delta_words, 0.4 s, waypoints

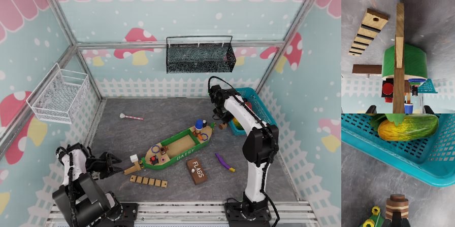R 305 719 544, 40 89 23, 56 -5 -82, 9. L -243 759 292, 67 70 25, -36 1 93, 41. Camera 886, 0 78 63, 100 0 0

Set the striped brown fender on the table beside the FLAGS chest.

R left 10 up 40 near 70 tipnear 1 ccw 13 close 9 L right 1 near 1 tipaway 0 close 1
